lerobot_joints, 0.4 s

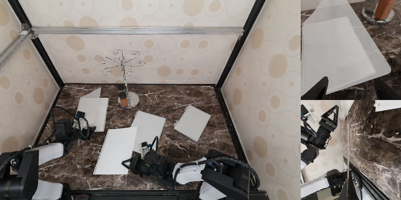R joints 65 85 21 43 -8 88, 143 47 103, 27 89 -36, -13 -33 -93, 1. L joints 3 82 26 19 17 12, 359 274 70, 78 -25 -58, -30 -95 0, 78. Camera -124 -57 886, 64 -2 -77, -1 -100 1
{"right_j1.pos": 64.6, "right_j2.pos": 84.8, "right_j3.pos": 20.5, "right_j4.pos": 42.7, "right_j5.pos": -7.8, "right_j6.pos": 88.0, "right_grip.pos": 1, "left_j1.pos": 2.8, "left_j2.pos": 81.8, "left_j3.pos": 25.9, "left_j4.pos": 18.9, "left_j5.pos": 16.7, "left_j6.pos": 12.2, "left_grip.pos": 81}

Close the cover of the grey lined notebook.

{"right_j1.pos": 64.6, "right_j2.pos": 84.8, "right_j3.pos": 20.5, "right_j4.pos": 42.7, "right_j5.pos": -7.8, "right_j6.pos": 88.0, "right_grip.pos": 0, "left_j1.pos": 2.9, "left_j2.pos": 87.2, "left_j3.pos": 33.7, "left_j4.pos": 4.3, "left_j5.pos": 18.7, "left_j6.pos": 19.9, "left_grip.pos": 82}
